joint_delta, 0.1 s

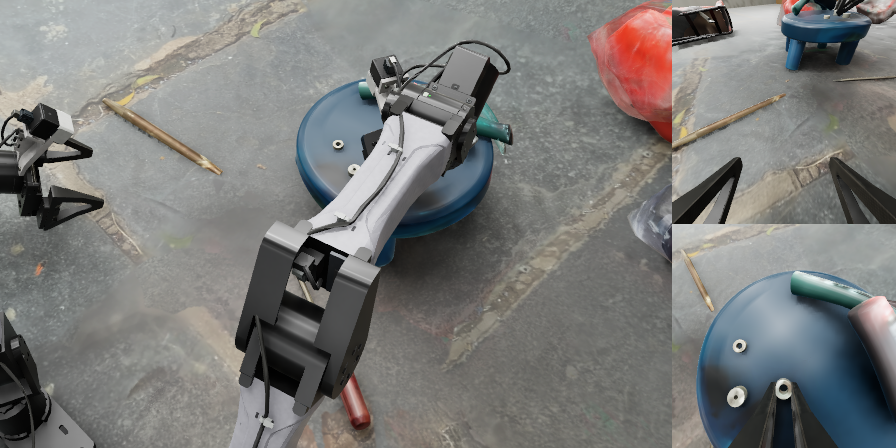R joints 13 132 124 -55 -28 -42, 516 35 134, 27 56 -79, 89 -46 -3, 16. L joints 63 105 55 -42 63 93, 259 355 68, 78 -43 -46, -48 -88 -1, 92. Camera 13 -320 856, 43 38 -82, 66 -75 0

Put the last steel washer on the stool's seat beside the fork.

R497487480518491490484 L500500500500500500501
